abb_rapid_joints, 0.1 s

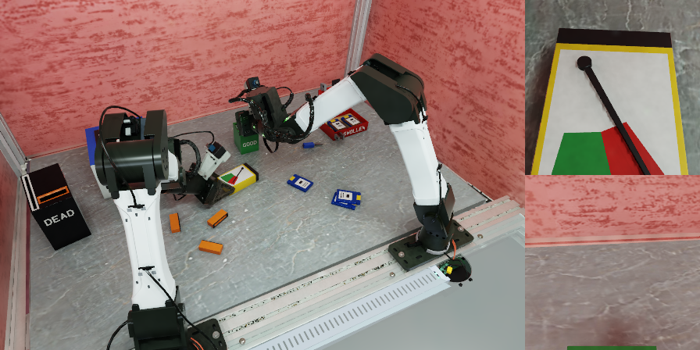R joints 34 120 73 23 34 14, 513 -67 125, 94 -3 -33, -3 -100 -1, 68. L joints -17 117 57 9 45 42, 380 66 20, 21 -81 -55, -97 -25 0, 60. Camera -322 261 701, 68 -30 -67, -41 -91 -1
T_ROB_R: MoveAbsJ [34.5,119.6,72.8,23.4,33.6,14.4], vmax, fine, tool0;
T_ROB_R: g_MoveTo 67.7;
T_ROB_L: MoveAbsJ [-16.6,117.1,56.8,8.7,45.3,42.5], vmax, fine, tool0;
T_ROB_L: g_MoveTo 59.9;

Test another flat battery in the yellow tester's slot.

T_ROB_R: MoveAbsJ [31.8,105.4,66.7,1.6,26.8,4.8], vmax, fine, tool0;
T_ROB_L: g_MoveTo 50.6;
